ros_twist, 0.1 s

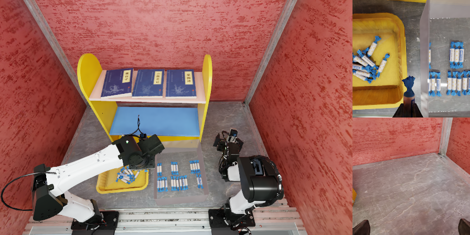R 372 -344 115, 95 -21 -23, -23 -97 -5, 93. L 197 76 181, 30 0 -95, 4 -100 1, 10. Camera -118 -62 887, 63 0 -77, -1 -100 -1

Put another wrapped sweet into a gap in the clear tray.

right_twist: {linear: {x: 0.000, y: 0.000, z: 0.000}, angular: {x: 0.00, y: 0.00, z: 0.00}}
right_gripper: {position: 0.093}
left_twist: {linear: {x: -0.038, y: -0.132, z: 0.003}, angular: {x: 0.03, y: -0.03, z: 0.01}}
left_gripper: {position: 0.007}
